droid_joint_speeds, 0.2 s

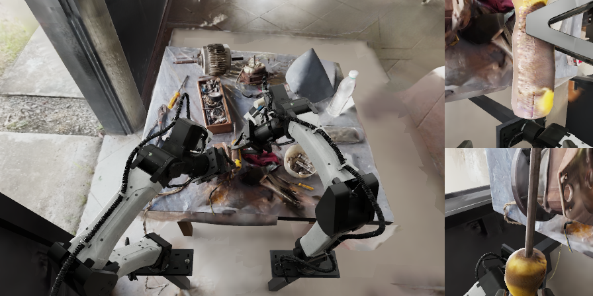R joints 18 92 89 -69 -43 26, 285 -16 218, -1 71 -70, -2 -70 -71, 25. L joints -31 62 68 -58 24 -47, 200 26 240, 27 -64 -72, 2 -74 67, 61. Camera -154 20 884, 55 1 -83, 1 -100 -1

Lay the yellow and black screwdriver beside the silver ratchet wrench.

[0.00, 0.00, 0.00, 0.00, 0.00, 0.00, 1.00, -0.15, 0.13, -0.14, 0.30, -0.11, -0.10, 0.34]
